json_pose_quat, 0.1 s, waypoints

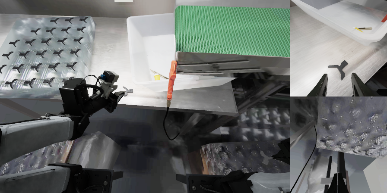R 112 -483 -45, -6 18 -98, -94 -35 0, 3. L 324 131 62, 71 -53 -47, -60 -80 0, 42. Camera 49 2 559, 45 4 -89, 5 -100 -2
{"right": {"position": [0.112, -0.483, -0.045], "rotation": [0.058, -0.816, 0.569, 0.080], "gripper": 0.003}, "left": {"position": [0.324, 0.131, 0.062], "rotation": [0.164, 0.813, -0.271, 0.488], "gripper": 0.042}}

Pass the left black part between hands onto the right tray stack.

{"right": {"position": [0.092, -0.488, -0.128], "rotation": [0.058, -0.818, 0.557, 0.131], "gripper": 0.000}, "left": {"position": [0.329, 0.120, 0.043], "rotation": [0.179, 0.810, -0.285, 0.481]}}
